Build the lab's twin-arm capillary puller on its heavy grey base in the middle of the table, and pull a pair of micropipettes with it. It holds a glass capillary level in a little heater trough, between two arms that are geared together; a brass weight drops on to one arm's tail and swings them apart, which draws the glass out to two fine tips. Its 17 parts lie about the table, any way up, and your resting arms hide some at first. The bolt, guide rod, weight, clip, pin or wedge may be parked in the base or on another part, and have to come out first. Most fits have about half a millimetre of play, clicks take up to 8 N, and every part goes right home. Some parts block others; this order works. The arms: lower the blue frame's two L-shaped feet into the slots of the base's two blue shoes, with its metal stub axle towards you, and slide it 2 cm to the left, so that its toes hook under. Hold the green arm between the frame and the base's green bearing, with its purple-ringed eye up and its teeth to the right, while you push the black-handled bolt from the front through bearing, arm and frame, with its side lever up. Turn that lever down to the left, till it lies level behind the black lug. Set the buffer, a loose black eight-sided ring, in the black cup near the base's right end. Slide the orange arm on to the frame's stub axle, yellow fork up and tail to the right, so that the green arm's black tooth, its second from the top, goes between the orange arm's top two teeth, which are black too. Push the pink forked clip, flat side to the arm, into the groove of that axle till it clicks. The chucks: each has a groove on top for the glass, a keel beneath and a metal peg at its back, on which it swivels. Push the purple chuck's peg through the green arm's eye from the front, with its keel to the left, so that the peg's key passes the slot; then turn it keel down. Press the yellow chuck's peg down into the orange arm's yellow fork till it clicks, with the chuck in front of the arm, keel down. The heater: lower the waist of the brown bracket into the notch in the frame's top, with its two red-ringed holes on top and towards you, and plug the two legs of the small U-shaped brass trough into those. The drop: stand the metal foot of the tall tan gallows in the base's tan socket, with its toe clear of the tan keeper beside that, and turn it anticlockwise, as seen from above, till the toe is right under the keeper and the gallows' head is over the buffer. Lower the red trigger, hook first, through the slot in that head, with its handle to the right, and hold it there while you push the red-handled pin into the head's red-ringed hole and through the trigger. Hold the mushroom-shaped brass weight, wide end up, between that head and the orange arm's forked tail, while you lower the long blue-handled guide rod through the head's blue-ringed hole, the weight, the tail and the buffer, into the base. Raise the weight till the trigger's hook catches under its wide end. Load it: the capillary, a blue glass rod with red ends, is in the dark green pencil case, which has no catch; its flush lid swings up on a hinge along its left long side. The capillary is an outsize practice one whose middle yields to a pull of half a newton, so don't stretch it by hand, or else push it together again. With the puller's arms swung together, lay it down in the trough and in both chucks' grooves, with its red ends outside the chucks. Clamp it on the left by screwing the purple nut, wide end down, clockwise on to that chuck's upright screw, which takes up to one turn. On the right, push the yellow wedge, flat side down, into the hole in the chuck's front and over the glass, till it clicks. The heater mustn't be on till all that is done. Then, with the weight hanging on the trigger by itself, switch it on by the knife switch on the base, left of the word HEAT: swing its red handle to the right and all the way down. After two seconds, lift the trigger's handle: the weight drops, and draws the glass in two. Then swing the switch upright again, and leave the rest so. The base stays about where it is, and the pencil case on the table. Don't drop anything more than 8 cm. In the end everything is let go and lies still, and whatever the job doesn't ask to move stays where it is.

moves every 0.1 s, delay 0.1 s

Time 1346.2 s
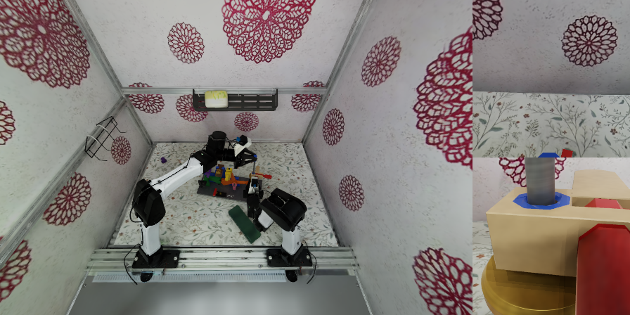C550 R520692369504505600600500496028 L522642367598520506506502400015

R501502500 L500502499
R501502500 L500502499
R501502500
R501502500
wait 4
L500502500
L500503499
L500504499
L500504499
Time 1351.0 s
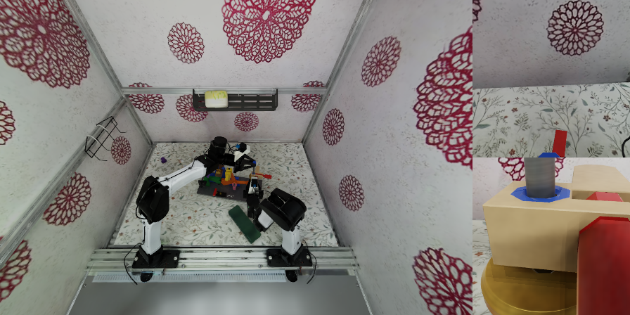C550 R520693369504506600600499496028 L522653366598519497496503400015

L500518503498503502500
L500520503498503502500
L500521503498503502500
L499521503498503502500
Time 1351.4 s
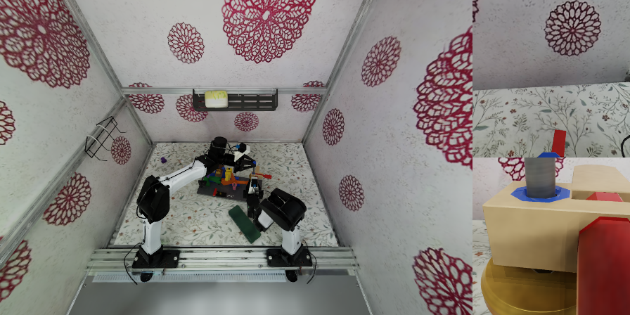C550 R520693369504506600600499496028 L522654366598519496495504400015

L499519502498503502500
L499516502498503501500
L499514502498502501500
L499514502498502501500
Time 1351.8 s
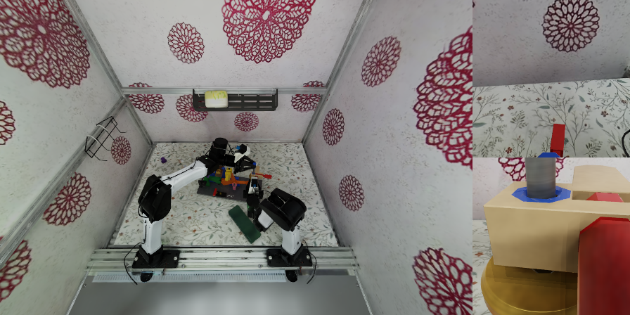C550 R520693369504506600600499496028 L522657367598519494494503400015

L499513502
L499512502
L499512502
L499512502
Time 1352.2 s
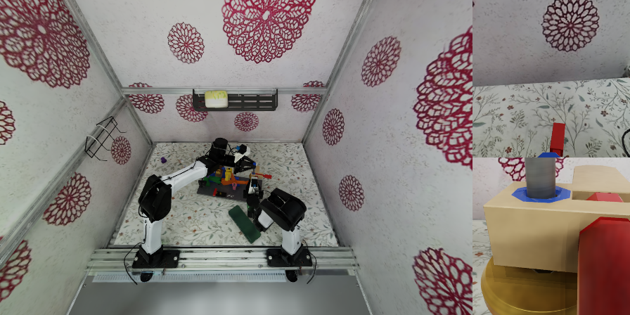C550 R520693369504506600600499496028 L522657367598519494493503400015

L499511502
L499507501
L499504501
L499502501
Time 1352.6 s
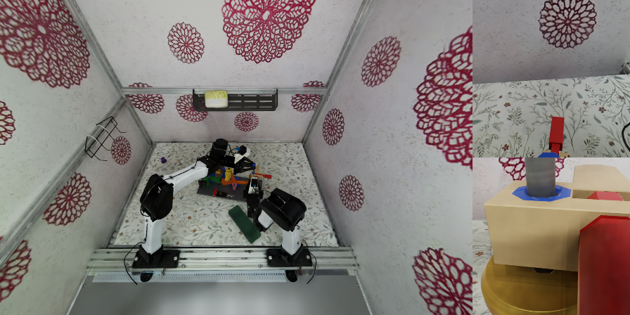C550 R520693369504506600600499496028 L522659367598520492491502400015

L499502501
L499502501
L499502501
hold
L499502501
L499502501
L499502501
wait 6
L500502501
L500503501
L500504501
L500505500
L500506500500500502500
L500506501
L500506500
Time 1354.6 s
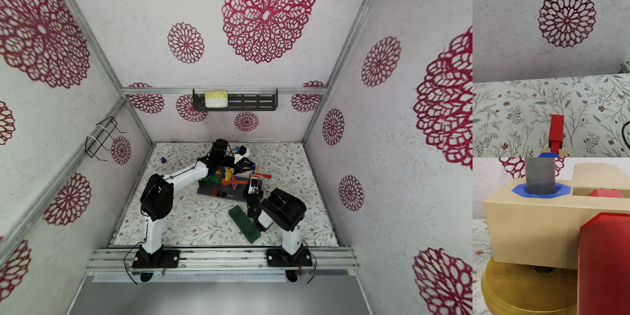C550 R520693369504506600600498496028 L522660367598520492491502400015

L500505501
L500505500500500502500
L500505500
L500506500
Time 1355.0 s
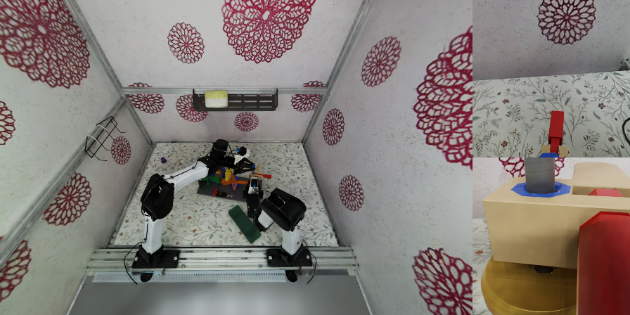C550 R520693369504506600600498496028 L522661367597521491491502400015

L500507501499501503500
L500508501499501503500
L500509501499501503500
L500506500
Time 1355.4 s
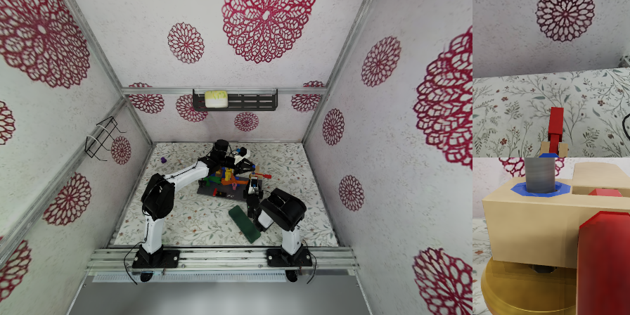C550 R520693369504507600600498496028 L522664367597522490490502401015

L500503500
L500503500
L500504500499500502500
L500505500500500503500
L500506500499501503500
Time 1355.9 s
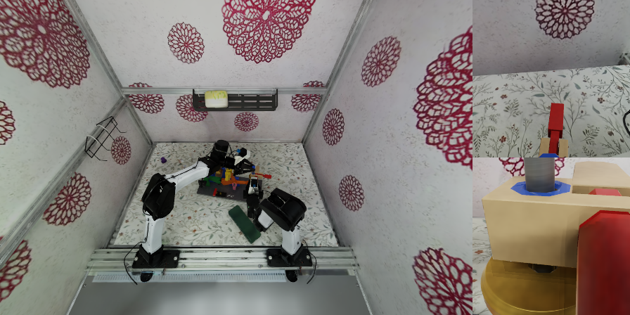C550 R520693369504507600600498496028 L522664367597522490489502401015

L500507500499501503500
L500508501499500503500
L500508501499500503500
L500508501499500503500
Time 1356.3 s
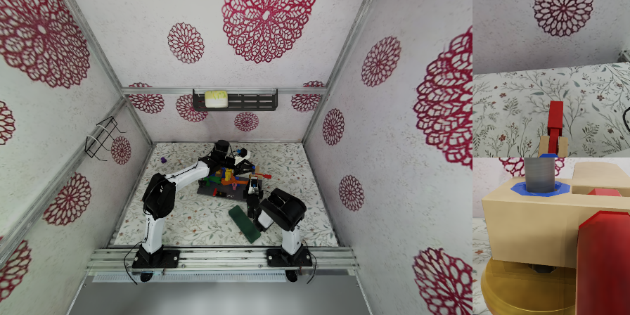C550 R520693369504506600600498496028 L522664367597523490489503401015

L500509501499500503500
L500509501499500504500
L500509501499500504500
L500510501499500504500
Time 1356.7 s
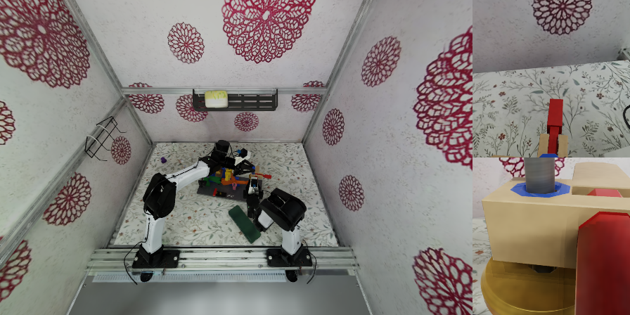C550 R520693369504506600600498496028 L522665367596524489488503401015

L500510501499499504500
L500511501499499504500
L500511501499499504500
L500512501499499504500
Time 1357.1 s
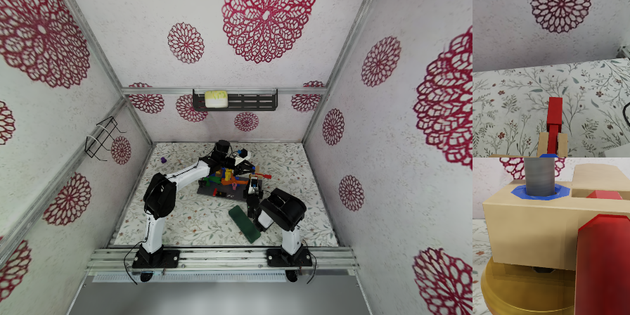C550 R520693369504506600600499497028 L522666367596524488487504401015

L500514501498499504500
L500515501498498504500
L500515501498499504500
L500515501498499504500
L500515501498498504500
L500515501498499504500
L500514501498498504500
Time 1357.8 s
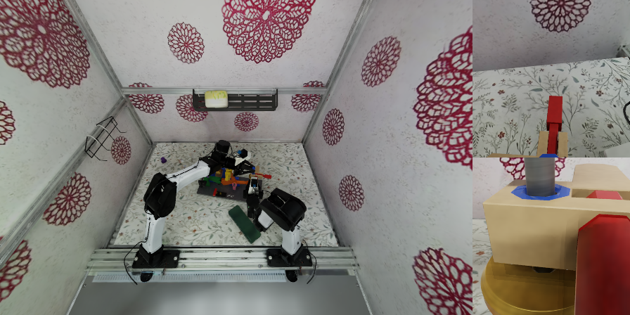C550 R520693369504506600600499497028 L522666367596525488487504401015

L500514501498498504500
L500513501498498504500
L500513501498498504500
L500513501498498504500
L500512501499498504500
L500512501499498504500
L500512501498498504500
L500510501498498503500
L500509501499499503500
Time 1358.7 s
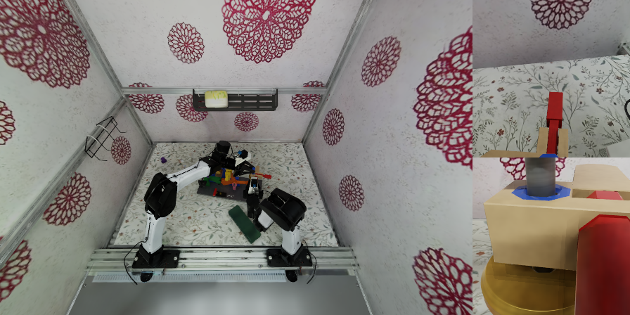C550 R520693369503506600600499497028 L522667367596526488487503401015

L500508501499499503500
L500508501499499503500
L500507501499498503500
L500505501499498502500
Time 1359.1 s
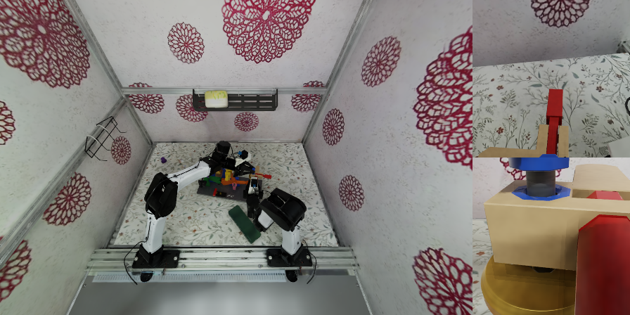C550 R520693369503506600600499497028 L522668367596526488487503401015

L500505501499498502500
L500505501499498502500
R499500500 L501507500498499503500
R498500500500499501500 L501509499498499503500
R497499500 L502511498497499504500
R497499500 L502512498497499504500
R496499500501498501500 L502514497497499504500
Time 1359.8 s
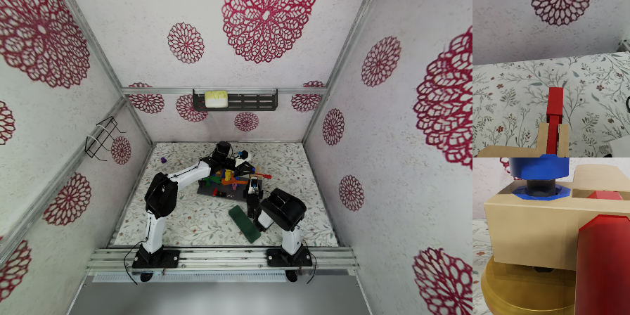C550 R520693369503506600600499497028 L522669367596527489487503401015

R496498501 L502514497496499504500
R496499501 L502513496496499504500
R496499501 L503515496496499504500
R496499501 L502515496496499504500
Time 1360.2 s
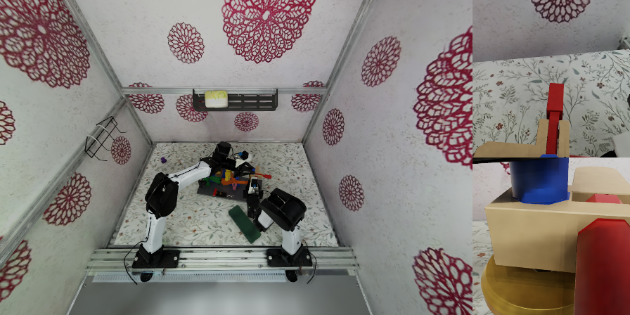C550 R520692369503505600600500497028 L522670367595528489487503401015

R496500501 L502515496496499504500
R496500501 L503515496496499504500
R496500501 L502515496496499504500
R496500501 L502515496496499504500
R496500501 L502515496496499504500
R496500501 L502515496496499504500
R496501501 L502515496496499504500
R496501501 L502515497496499504500
R496501501 L502515497496499504500
R496501501 L502514497496499504500
R496501501 L502515497496499504500
R496501500 L502515497496499504500
R497501501 L502515497496499504500
R497501501 L502515497496499504500
R497501501 L502515497496499504500
R497501500 L501514498496499504500
R497501500 L501513499496499504500
R497501500 L501513498496499504500
R497501500 L501513498496499504500
R497501500 L501513498496499504500
R497501500 L501513498496499504500
R497501501 L501513499496499504500
R497501500 L501513498496499504500
R497501500 L501513498496499504500
R497501500 L501513499496499504500
R497501501 L501513499496499504500
R497501501 L501513498496499504500
R497501500 L501513498496499504500
R497501500 L500510499497499503500
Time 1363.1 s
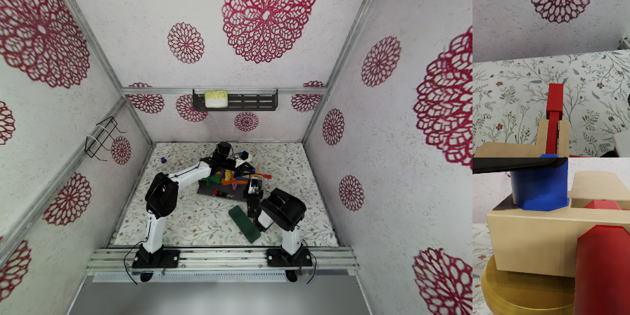C550 R520692369504505600600500496028 L522670367596527489487503401015

R497501500 L500507499498499502500
R497501500 L500504500499500501500
R497501501 L499502500
R497501500 L500502500
R497501500 L500503499
R498501500 L501503499
R498501501 L501503499
R498501501 L501503499
R498501500 L501503500
R498501500 L500503500
R498501500 L501503500
R498501500 L501503499
R498501500 L501503499
R498501500 L501503499
L501503500
L501503500
L501503500
L501503499
L501503499
L501503499
L500503500
L500503500
L501503499
L501503499
L501503499
L500503500500500501514
L501503500500500501512
L502499500501500499507
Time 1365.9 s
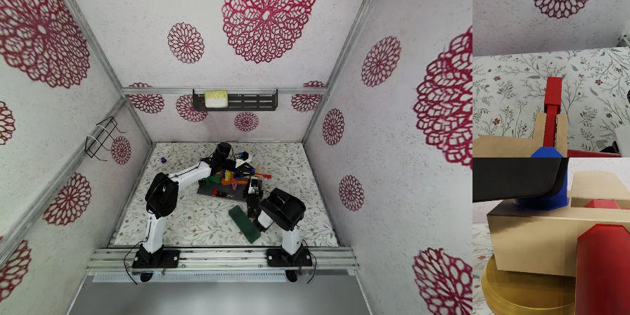C550 R520692369504505600600500496028 L522672366595529487487499401027

L502496501
L502496501
L502496501
L502496501
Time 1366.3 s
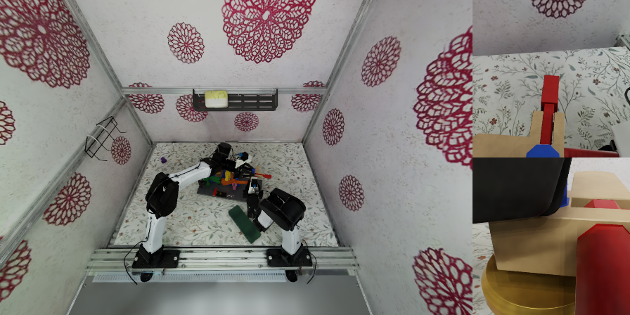C550 R520692369504505600600500496028 L522672366595529487487500401027

L502496501
L502496501
L502496501
L502496501
L501496501
L501496501
L501496502
L501496501
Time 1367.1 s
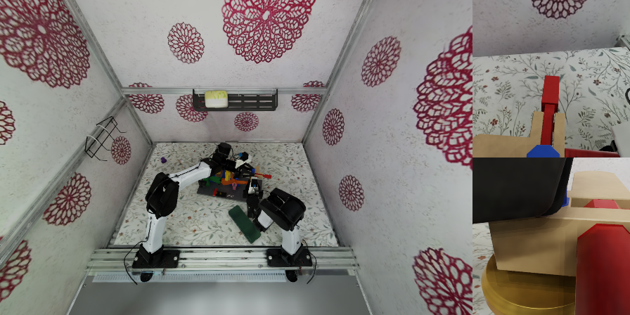C550 R520692369504505600600500496028 L522672366595528488487500401027

L501496501
L501496501
L500496502
L500496502
L501496502
L501496501
L501496501
L501496502
L500496501
L500496502
L501496501
L501496501
L501496501
L500496502
L500496501
L501496501
R501500501 L501490501
R503500501 L500485501
R504500501 L500480500
R504500501 L500474500500500500500
R505500500 L499469500
